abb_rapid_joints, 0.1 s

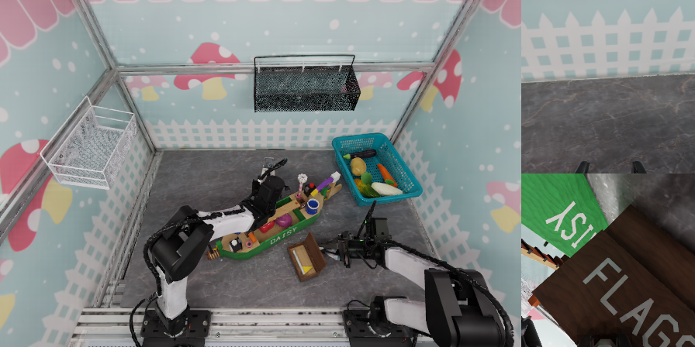R joints 0 73 20 -7 -64 75, 208 -154 88, 21 90 -39, -73 -12 -67, 14. L joints -44 109 66 21 -39 -11, 446 24 179, 96 -4 -29, -5 -100 -4, 24. Camera -118 47 886, 63 0 -78, 0 -100 0
T_ROB_R: MoveAbsJ [0.0,73.1,19.7,-6.9,-64.2,75.3], vmax, fine, tool0;
T_ROB_R: g_MoveTo 13.7;
T_ROB_L: MoveAbsJ [-44.0,108.9,66.3,21.4,-39.4,-11.1], vmax, fine, tool0;
T_ROB_L: g_MoveTo 24.1;

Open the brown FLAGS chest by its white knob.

T_ROB_R: MoveAbsJ [-1.3,77.4,18.1,-1.3,-68.7,74.4], vmax, fine, tool0;
T_ROB_R: g_MoveTo 0.0;
T_ROB_L: g_MoveTo 23.9;
